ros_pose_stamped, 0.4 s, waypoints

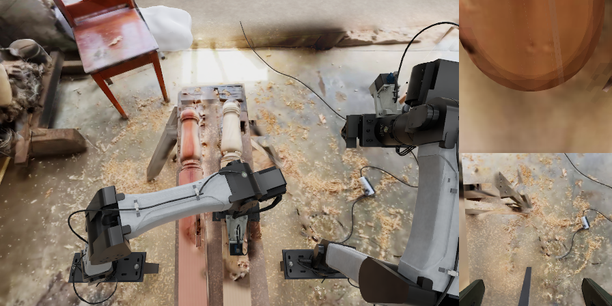R 270 -363 227, 45 -2 -89, -2 -100 1, 92. L 131 -61 32, -1 4 -100, 2 100 4, 72. Camera -14 -44 728, 43 -1 -90, -1 -100 0
right_pose: {position: {x: 0.2699, y: -0.3626, z: 0.2268}, orientation: {x: 0.972, y: -0.006, z: 0.233, w: 0.009}}
right_gripper: {position: 0.0922}
left_pose: {position: {x: 0.1305, y: -0.0611, z: 0.0321}, orientation: {x: -0.009, y: -1.000, z: -0.019, w: 0.003}}
left_gripper: {position: 0.0719}

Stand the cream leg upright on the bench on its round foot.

left_pose: {position: {x: 0.1337, y: -0.0567, z: 0.0380}, orientation: {x: -0.005, y: -1.000, z: -0.014, w: 0.003}}
left_gripper: {position: 0.0501}
